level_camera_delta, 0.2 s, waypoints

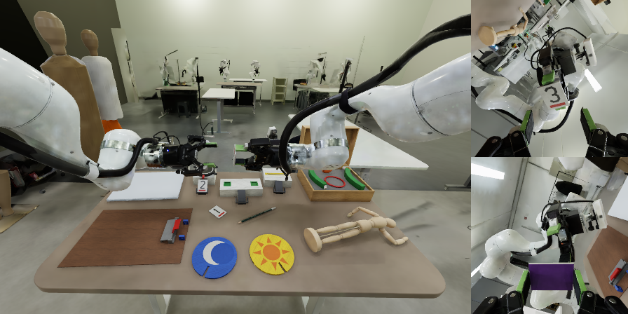R 7 282 549, -99 -6 -8, -8 93 36, 59. L -65 287 559, 99 -7 -8, 2 -63 78, 64. Camera 555, 1 46 89, 100 -1 0

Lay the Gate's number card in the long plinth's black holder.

R500499499517504505460 L499504495483498499501
